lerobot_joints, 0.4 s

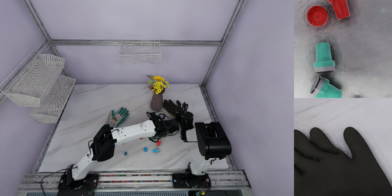R joints 2 96 24 46 3 5, 397 -295 63, 90 -2 -43, -6 -100 -7, 41. L joints -68 134 120 -71 -23 -80, 240 -113 87, 41 6 -91, 22 -98 4, 51. Camera -128 -52 866, 64 -1 -77, -1 -100 1
{"right_j1.pos": 2.0, "right_j2.pos": 95.9, "right_j3.pos": 23.9, "right_j4.pos": 46.4, "right_j5.pos": 2.9, "right_j6.pos": 5.4, "right_grip.pos": 41, "left_j1.pos": -67.9, "left_j2.pos": 133.5, "left_j3.pos": 120.0, "left_j4.pos": -70.9, "left_j5.pos": -23.0, "left_j6.pos": -79.7, "left_grip.pos": 52}

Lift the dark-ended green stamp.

{"right_j1.pos": 2.0, "right_j2.pos": 95.9, "right_j3.pos": 23.9, "right_j4.pos": 46.4, "right_j5.pos": 2.9, "right_j6.pos": 5.4, "right_grip.pos": 41, "left_j1.pos": -68.0, "left_j2.pos": 134.2, "left_j3.pos": 120.7, "left_j4.pos": -73.5, "left_j5.pos": -23.3, "left_j6.pos": -80.5, "left_grip.pos": 51}
